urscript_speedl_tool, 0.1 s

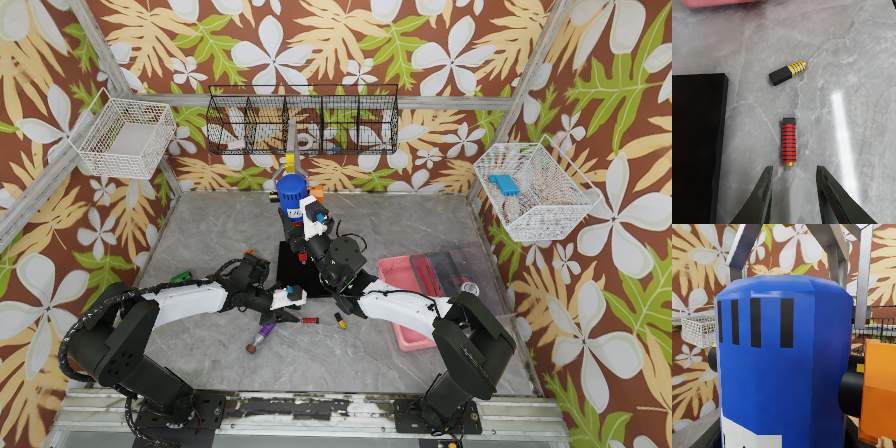R -94 519 482, -54 -28 80, 83 1 56, 62. L -109 817 356, 74 67 -3, -4 -1 -100, 33. Camera 871, 0 77 64, 100 0 0

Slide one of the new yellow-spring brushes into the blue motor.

speedl(in_tool([0.000, 0.000, 0.000, 0.00, 0.00, 0.00]), a=5) # right
rq_move(119) # right
speedl(in_tool([-0.104, -0.054, -0.137, -0.24, -0.13, -0.18]), a=5) # left
rq_move(164) # left
